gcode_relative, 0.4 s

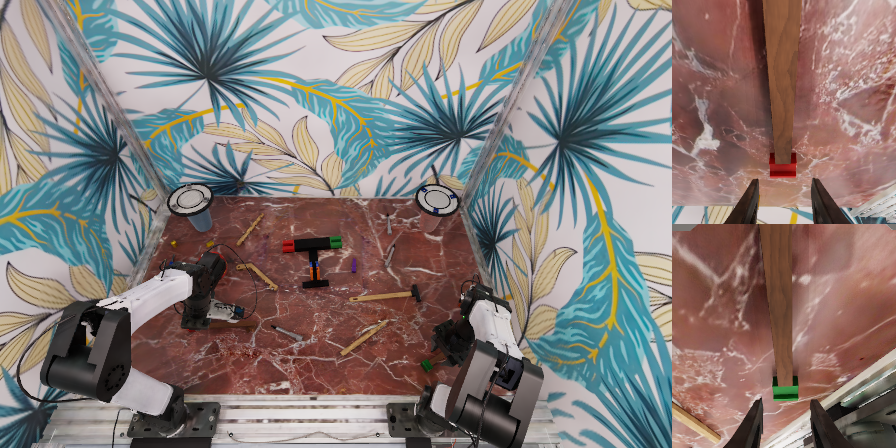R 138 -352 54, -11 19 -97, -88 -47 0, 36. L 230 302 52, -2 28 -96, -100 -5 0, 37. Camera -110 -60 911, 63 -2 -78, 0 -100 2

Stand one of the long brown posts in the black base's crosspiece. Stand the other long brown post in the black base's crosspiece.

T1 G91 G1 X1.8 Y0.2 Z-19.1 A-0.1 B-0.6 C0.9 S35.7
T2 G91 G1 X1.8 Y-0.1 Z-17.8 A-0.1 B0.0 C-0.1 S36.3
